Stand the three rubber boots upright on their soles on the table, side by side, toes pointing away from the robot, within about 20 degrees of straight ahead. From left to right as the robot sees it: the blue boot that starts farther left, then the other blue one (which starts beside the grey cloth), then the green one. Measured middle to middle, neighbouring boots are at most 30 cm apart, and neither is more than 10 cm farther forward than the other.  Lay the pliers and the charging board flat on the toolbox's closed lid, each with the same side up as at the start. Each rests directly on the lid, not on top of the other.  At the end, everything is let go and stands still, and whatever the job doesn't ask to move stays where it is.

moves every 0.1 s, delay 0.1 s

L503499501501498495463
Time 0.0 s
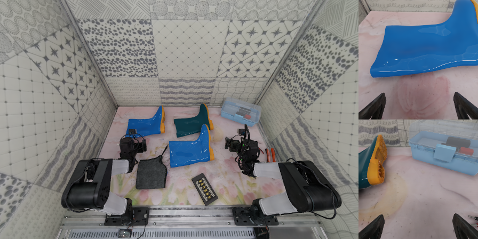C551 R585679358503541591600499497093 L430686355494554584600501506092

L505498503503496490463
L509496505504494483481
L512493507506493479500
L514492508508492475500
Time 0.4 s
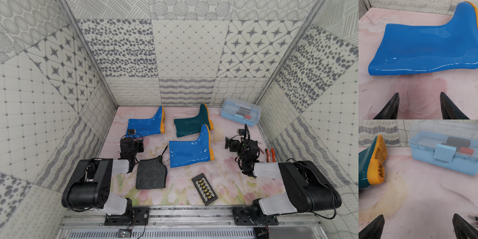C551 R585679358503541591600499497093 L431686356495553584599495509056

L515490509509491473500
L515490509509491472500
L515489509509491471500
L515489508508491471500
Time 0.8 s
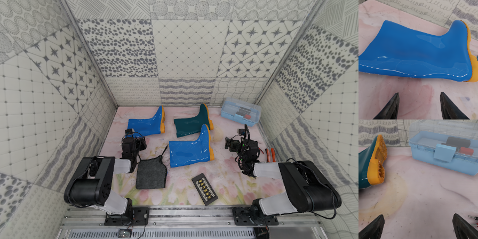C551 R585679358503541591600499497093 L435684358499548588593469518056

L515490508508491471500
L515490507508491471500
L514490507508491471500
L513490507508490471500
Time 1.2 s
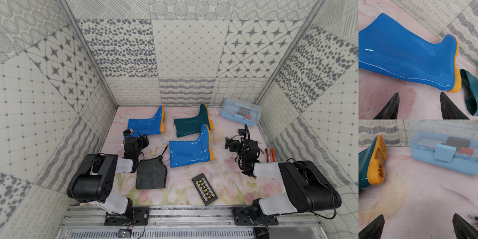C551 R585679358503541591600499497093 L439682360503543590580445524056

L512489507509490471500
L511490507509490471500
L509489507509490471500
L508489507508490471500
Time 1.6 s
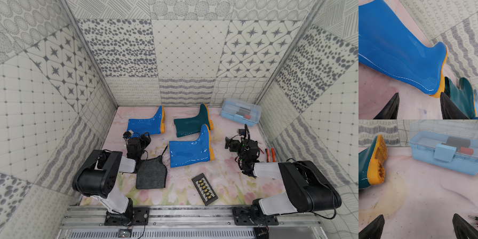C551 R585679358503541591600499497093 L443681362506537593563426526056

L508489506508490471500
L509491504508490471500
L510493502508490471500
L511497499507490472500
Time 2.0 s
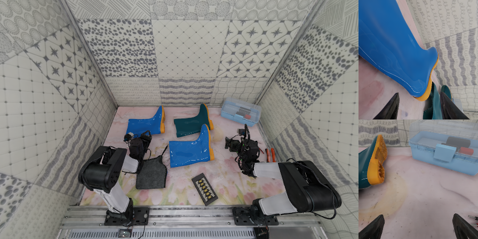C551 R585679358503541591600499497093 L447680364506530595535410526056

L510499496507489472500
L508506497504490476500
L505512499501491480500
L500508501501493487500
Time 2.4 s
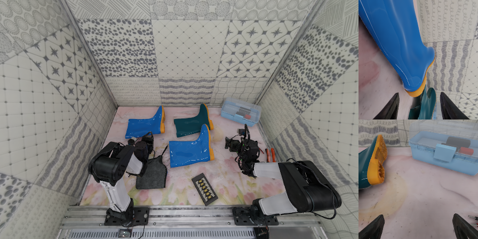C551 R585679358503541591600499497093 L451683363505527596511404526056

L498508503500495492500
L498507506500497495500
L499506506500498497500
L499507506
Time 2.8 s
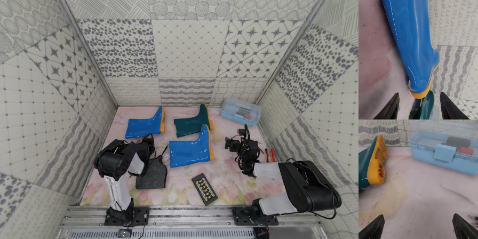C551 R585679358503541591600499497093 L451687363503529596503404529056

L500507505500499499500
L500507506499499499500
L499503505
L499504505
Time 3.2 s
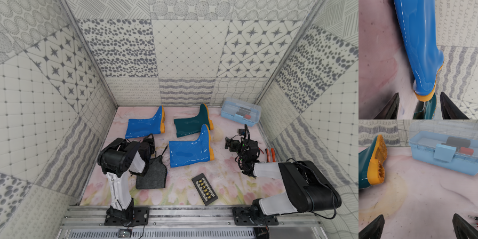C551 R585679358503541591600499497093 L451690364503531595502405531056

L499509503498499499500
L499511503
L499508503498499500500
L499506502
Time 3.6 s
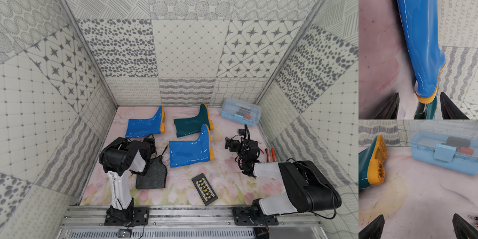C551 R585679358503541591600499497093 L452692365503532595501405532056

L499504501
L499504501
L498504501
L498504501
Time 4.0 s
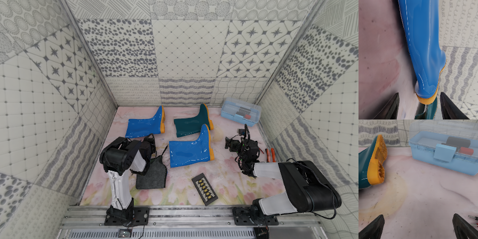C551 R585679358503541591600499497093 L452692365503532595501405532056

L499504500
L499503500
L498502499
L499502499
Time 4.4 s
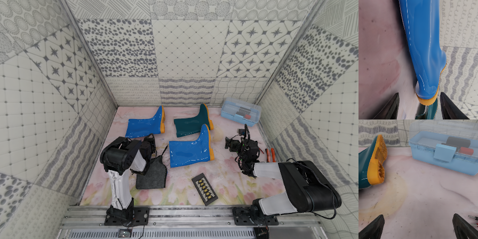C551 R585679358503541591600499497093 L452692366503532595501405532056

L499502499
L499502499
L499502499
L499502499
L499502499
L499502499
L499502499
L499502499
L499502499
L499502499
L499502499
L499502499
L499502499
L499502499
L500502499
L500502499
L501504505
L502506511
L503505519
L504505522
L504506524
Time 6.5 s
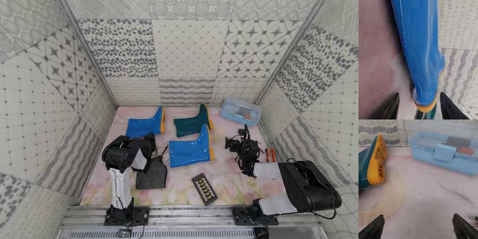C551 R585679358503541591600499497093 L451692369502530595500405530056

L504505526
L504505526497501500500
L505505525497502500500
L506506522497503500500
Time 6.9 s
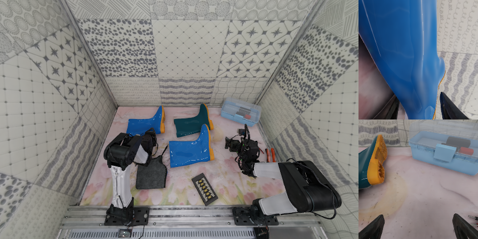C551 R585679358503541591600499497093 L451692379500530595500405530055

L506505519497503501500
L506506511497503501460
L506505505497503501460
L507499504500504500462
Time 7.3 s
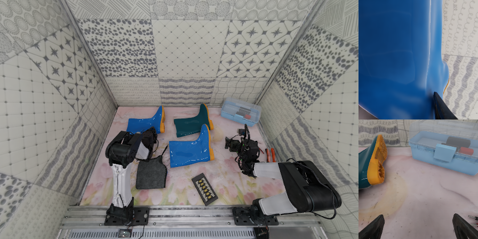C551 R585679358503541591600499497093 L451694383499533594500405533038

L510508499496505502470
L510509499495505502470
L510509499495505502470
L510498498500506504490
L510488497505506506490
L510472494509507510490
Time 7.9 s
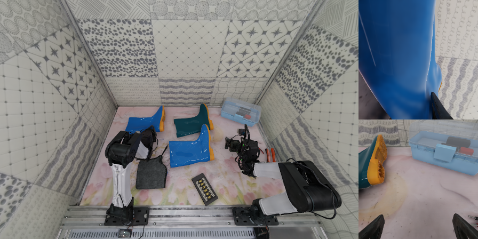C551 R585679358503541591600499497093 L449691385497528596498404528031

L510456491513507514490
L510443492513508518490
L511432494514508521490
L512430499514508520490
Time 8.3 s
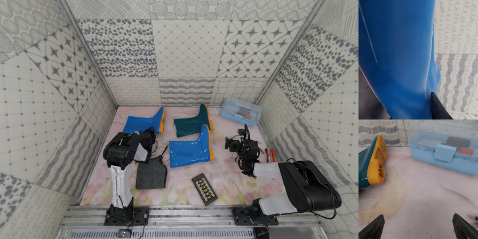C551 R585679358503541591600499497093 L449689381498527596509404527030

L512431501514508518490
L511439504514506512490
L511445506515505506490
L511450507515504502490
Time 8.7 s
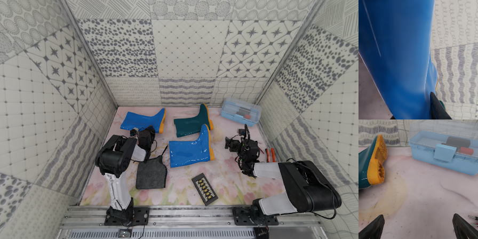C551 R585679358503541591600499497093 L449683379498528596526408528028

L510452507515504501490
L510452507515504500490
L510452507515504500490
L510454507515504499490
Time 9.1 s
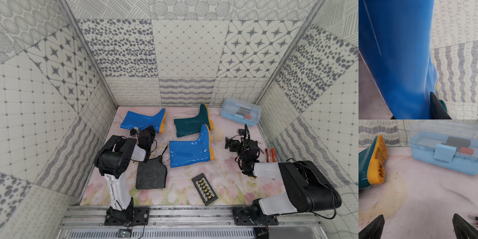C551 R585679358503541591600499497093 L450681379498528596529408527028

L508458507515503498490
L505461507514501497490
L502465507513500496490
L500469507512499496490
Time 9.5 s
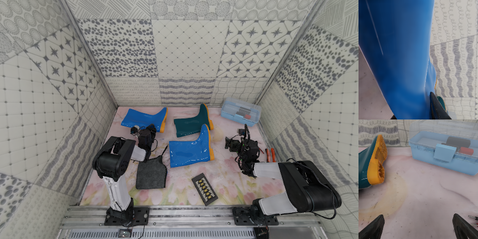C551 R585679358503541591600499497093 L452678379501526597531408524028

L500474507511499496490
L500480506509499497490
L499485505507499497490
L499490503504500498490
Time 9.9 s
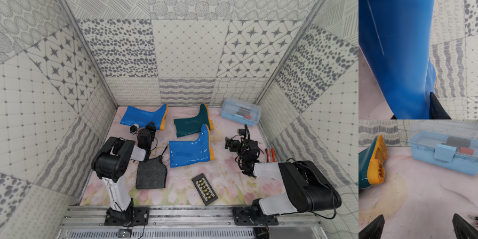C551 R585679358503541591600499497093 L452673380501519598530406518028

L499496502
hold
L500503500
L500503500
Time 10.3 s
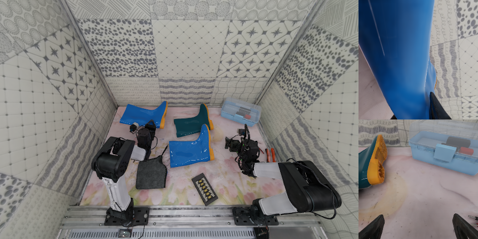C551 R585679358503541591600499497093 L452670381501515599529405514028

L500503500
L500503500
L501503500
L500503500
L500503500
L500503499
L500503499
L490504497499499505490
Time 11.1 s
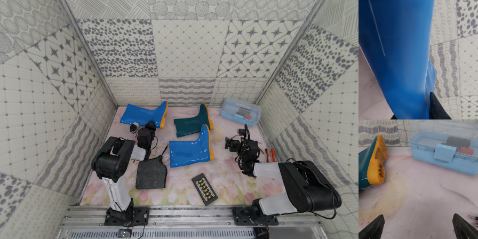C551 R585679358503541591600499497093 L452670381502515599528405514028

L480503496500499510490
L467503493501499517490
L458504490502498523490
L455502487502499526490
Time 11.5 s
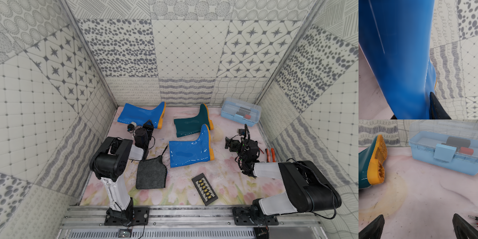C551 R585679358503541591600499497093 L446671381500516599536408515028

L457498487504500528490
L461494487505502529490
L463492487506503530490
L464492487505503530490
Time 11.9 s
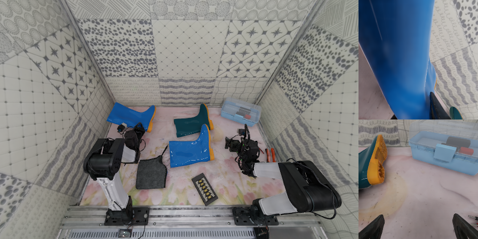C551 R585679358503541591600499497093 L430673378493516598556419518028

L464494487505503530490
L464498487504502530490
L464501487503503531490
L465506489501503529490
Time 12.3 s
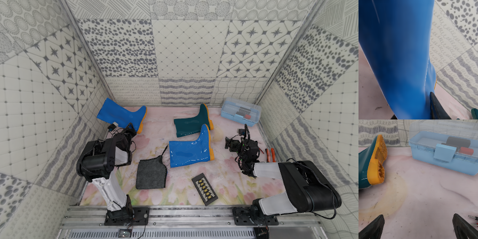C551 R585679358503541591600499497093 L417671376489511599572433515028

L465512491499503527490
L466514495498504525490
L467512498498504524490
L480507501500505519490
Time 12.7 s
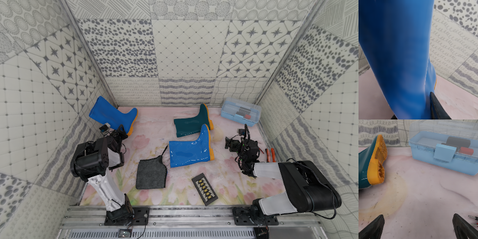C551 R585679358503541591600499497093 L401671373486508599588454516028

L483507500500505519490
L485509500499504519490
L487512500499504518490
L486514499499503521490
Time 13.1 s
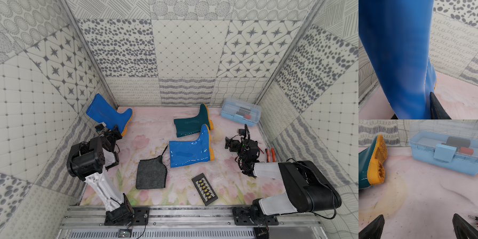C551 R585679358503541591600499497093 L393671373487505599594469514028

L487514498499502522490
L491514499499502521490
L497513499499502521490
L501513499499502522490
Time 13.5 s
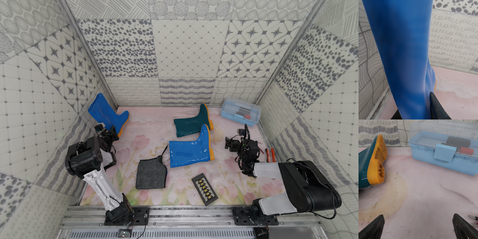C551 R585679358503541591600499497093 L388673373487503599598487513027

L504513499499502520490
L504515498499501517490
L503517497499500513490
L503519497499499509490
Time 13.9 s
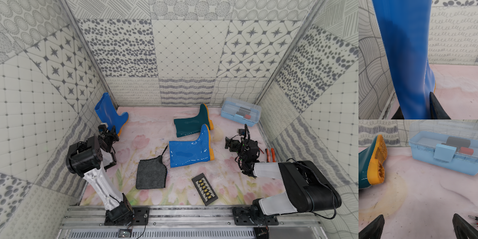C551 R585679358503541591600499497093 L389674374490501599599502510027

L502519497499499507490
L501518497499498505490
L500517496499498503490
L500517496499498502490
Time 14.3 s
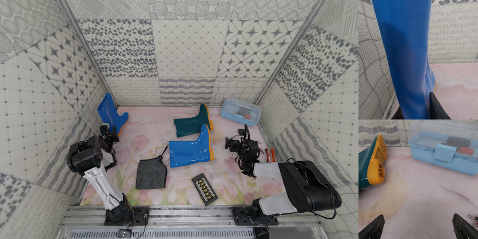C551 R585679358503541591600499497093 L389674374491500600599508509027

L500516496498498502490
L500516496498498502490
L500515496498498501490
L500514496498498500490
